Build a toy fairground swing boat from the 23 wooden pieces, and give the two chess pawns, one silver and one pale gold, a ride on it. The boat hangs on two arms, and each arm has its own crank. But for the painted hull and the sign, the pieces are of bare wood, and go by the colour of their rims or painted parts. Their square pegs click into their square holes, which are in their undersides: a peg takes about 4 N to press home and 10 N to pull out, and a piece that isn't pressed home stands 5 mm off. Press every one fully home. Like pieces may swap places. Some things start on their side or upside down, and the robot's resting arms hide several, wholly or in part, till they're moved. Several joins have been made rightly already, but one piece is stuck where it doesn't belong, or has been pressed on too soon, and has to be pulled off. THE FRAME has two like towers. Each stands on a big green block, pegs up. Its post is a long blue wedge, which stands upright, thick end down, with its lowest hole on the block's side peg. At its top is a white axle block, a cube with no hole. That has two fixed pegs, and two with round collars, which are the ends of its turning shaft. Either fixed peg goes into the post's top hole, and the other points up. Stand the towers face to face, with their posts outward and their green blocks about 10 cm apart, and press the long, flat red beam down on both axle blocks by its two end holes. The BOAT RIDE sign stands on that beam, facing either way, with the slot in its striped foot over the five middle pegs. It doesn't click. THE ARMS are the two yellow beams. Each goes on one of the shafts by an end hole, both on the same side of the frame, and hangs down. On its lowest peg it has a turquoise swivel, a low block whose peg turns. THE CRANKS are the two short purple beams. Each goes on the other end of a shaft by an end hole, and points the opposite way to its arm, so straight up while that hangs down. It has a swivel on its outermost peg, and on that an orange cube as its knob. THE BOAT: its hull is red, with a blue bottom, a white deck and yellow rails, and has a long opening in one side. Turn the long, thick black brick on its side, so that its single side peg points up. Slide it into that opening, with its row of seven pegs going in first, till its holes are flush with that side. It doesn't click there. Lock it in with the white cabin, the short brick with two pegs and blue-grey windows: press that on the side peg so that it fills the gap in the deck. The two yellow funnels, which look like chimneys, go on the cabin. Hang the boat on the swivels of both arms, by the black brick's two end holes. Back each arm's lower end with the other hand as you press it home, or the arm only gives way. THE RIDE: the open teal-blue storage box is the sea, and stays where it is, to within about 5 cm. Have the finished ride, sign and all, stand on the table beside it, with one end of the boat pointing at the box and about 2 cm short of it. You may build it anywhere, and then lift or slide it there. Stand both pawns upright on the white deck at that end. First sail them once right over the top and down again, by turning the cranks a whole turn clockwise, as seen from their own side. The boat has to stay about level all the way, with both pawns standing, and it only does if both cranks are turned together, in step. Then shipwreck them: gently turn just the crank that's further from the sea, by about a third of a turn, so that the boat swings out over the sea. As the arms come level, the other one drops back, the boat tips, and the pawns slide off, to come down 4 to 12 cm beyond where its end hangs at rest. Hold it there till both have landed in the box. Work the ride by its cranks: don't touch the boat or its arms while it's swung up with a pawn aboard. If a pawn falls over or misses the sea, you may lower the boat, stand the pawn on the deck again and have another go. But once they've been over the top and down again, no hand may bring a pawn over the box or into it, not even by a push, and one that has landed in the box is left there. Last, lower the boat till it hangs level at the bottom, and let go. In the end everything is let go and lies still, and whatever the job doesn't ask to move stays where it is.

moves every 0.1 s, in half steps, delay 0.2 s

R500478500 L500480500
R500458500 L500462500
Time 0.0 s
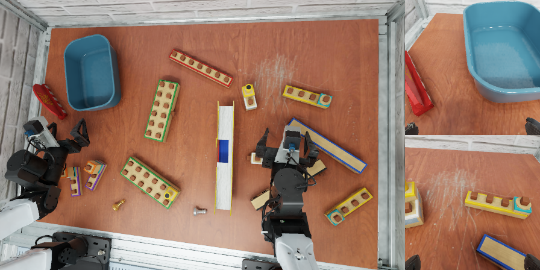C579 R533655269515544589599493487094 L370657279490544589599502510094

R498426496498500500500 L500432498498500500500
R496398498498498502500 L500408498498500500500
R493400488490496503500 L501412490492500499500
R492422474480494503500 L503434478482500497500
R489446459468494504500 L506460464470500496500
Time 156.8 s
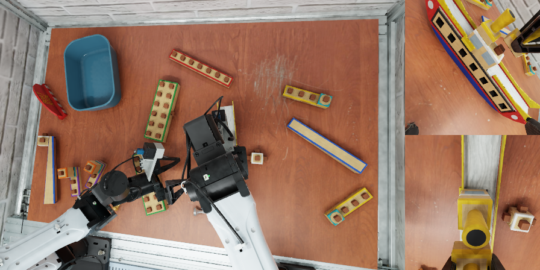C579 R493646252499599513600500510031 L466655243583546531555436446093

L522498493517510485500
L519500491517510487500
L517494491515508487500
L515492491515508489500
L515492491513508489500
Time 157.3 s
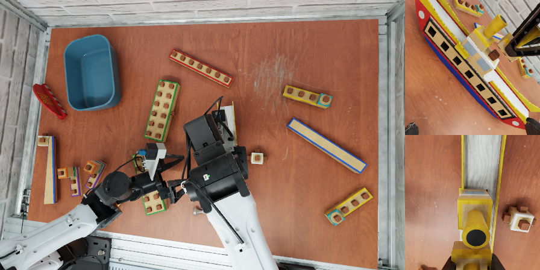C579 R493646252499599513600500510031 L468655244587537532550437440093

L515494491511508489500
L513498489511508491500
L511496489509508491500
L511494489510508493500
L511494489510508493500
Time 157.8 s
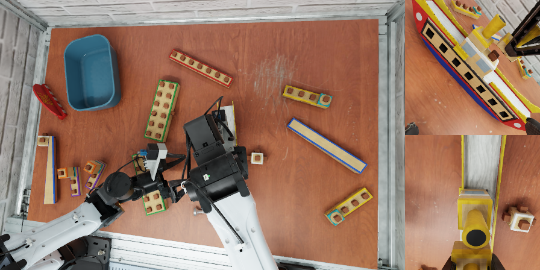C579 R493646252499599513600500510031 L469656244588535533548437439093

L511494489510506493500
L511494489510506493500
L511494489510506493500
L509496489508506493500
L509498489508506495500
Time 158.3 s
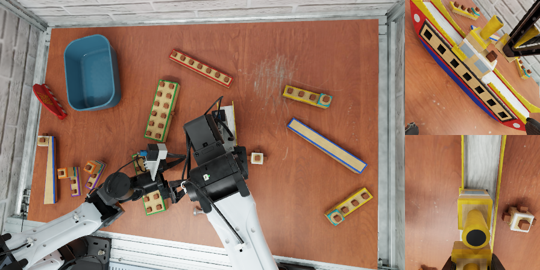C579 R493646252499599513600500510031 L469655244588534533547437438093

L509498489508506495500
L509498489508506495500
L509498489508506495500
L507498490508506495500
L509498489508506495500
L507496492506506496500
L508494493506504494500
L508492493506504494500
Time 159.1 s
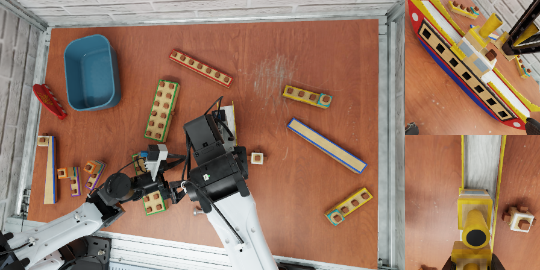C579 R493646252499599513600500510031 L469656244588534532547438437093

L508492493506504494500
L508494493506504496500
L508494493506504496500
L506494494506504496500
L506494494506504496500
L506494494506504496500
L506494494506504496500
L506494494506504496500
L506496496506504496500
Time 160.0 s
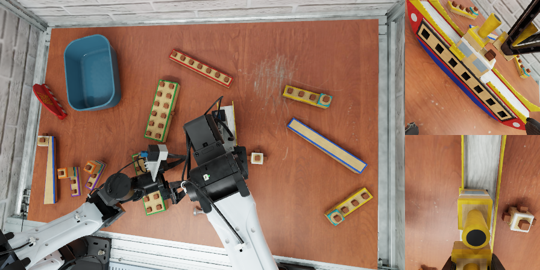C579 R493646252499599513600500510031 L469655244589533532546438437093

L506496496504504496500
L504498498
L502496498
hold
hold
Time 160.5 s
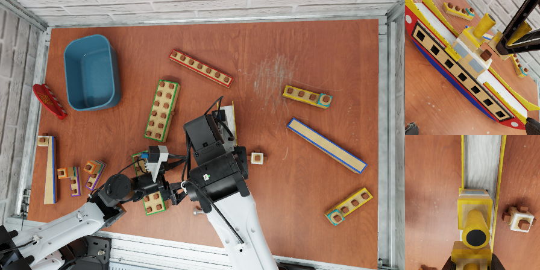C579 R493646252499599513600500510031 L470655243590531531544438435093

hold
R500502500
R502506502
R502508502
R502510502
R502512502
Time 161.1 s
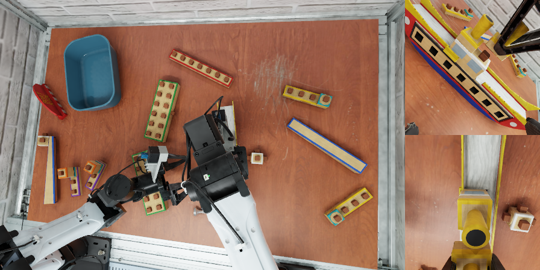C579 R494646252499599513600500510031 L470655243590530531543438434093

R500514502502502500490
R500516500
R502520498
R502520496
R504520496
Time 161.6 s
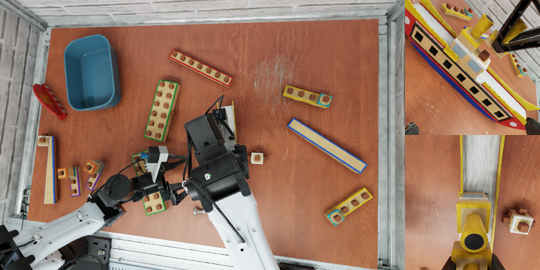C579 R494647253499599514600500509031 L470655243590530531543438434093

R502516496
R504518496
R504516494
R504516494
R504516494
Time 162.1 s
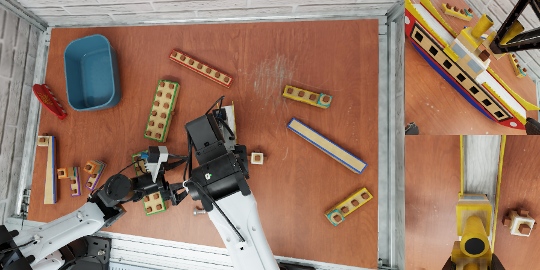C579 R493647253499599514600500509031 L470655243590530531543438434093

R504516494
R504516494
R504512496
R502508498
R502508498
R502508498
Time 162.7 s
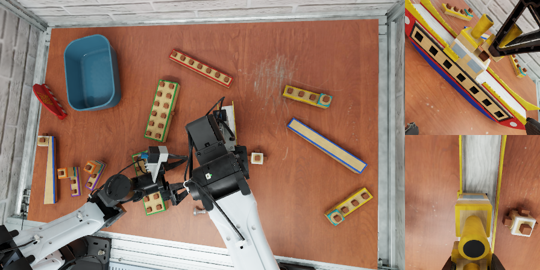C579 R494648253499599514600500509031 L470655243590530531543438434093

R502508498
R502508498
R502508498
R502508496
R502508496
R502508496
R502506496
R502506498
R502506498
R502504498
R502504498
R502504498
R502504498
R502504498
R502504498
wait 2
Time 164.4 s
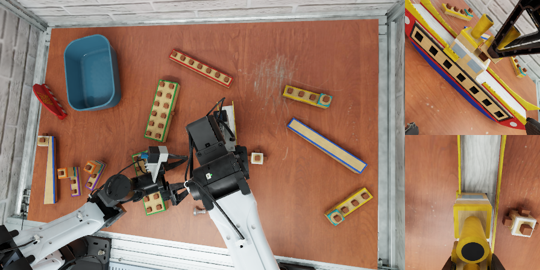C579 R494649252499599514600500509031 L470655243590530531543438434093

hold
hold
R498500502
R498502502
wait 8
R500498502
R500498504
R500498504
R498498504
R498498504
R498498504
hold
R500498502
R500500502
R500502502
R500506502500500498490
R500508502
R500510502498500498490
R500508502
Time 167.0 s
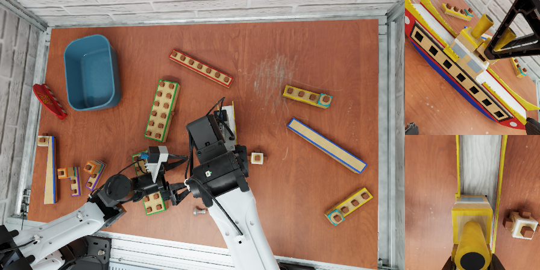C579 R494651253500599513600499509031 L470655243590530531543438434093

R500504502
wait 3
R504514494496500498490
R505524486492498497490
R509536477488498495490
R510548469484498493490
R514550467482498493490
R516552463480498493490
